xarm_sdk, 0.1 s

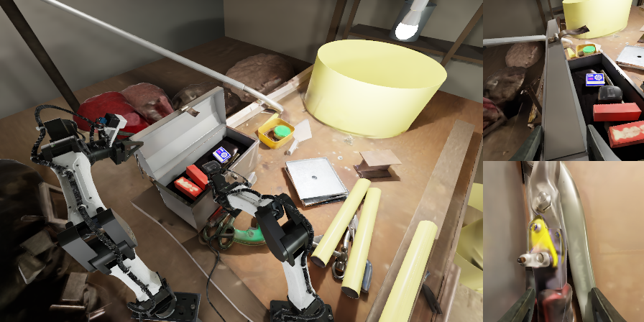R 369 33 48, 41 -3 -91, -57 -79 -23, 54. L 397 352 386, 78 -55 -30, -61 -77 -19, 43. Camera -96 -25 846, 68 3 -74, 6 -100 1
right.set_servo_cartesian([368.9, 33.1, 48.4, -166.0, -20.2, -40.5])
right.set_gripper_position(490)
left.set_servo_cartesian([396.8, 352.5, 385.7, -147.1, -69.1, -69.6])
left.set_gripper_position(386)

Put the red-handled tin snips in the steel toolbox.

right.set_servo_cartesian([377.4, 41.5, 42.7, -163.3, -19.8, -40.4])
right.set_gripper_position(488)
left.set_servo_cartesian([396.8, 352.5, 385.7, -147.3, -69.1, -69.3])
left.set_gripper_position(181)
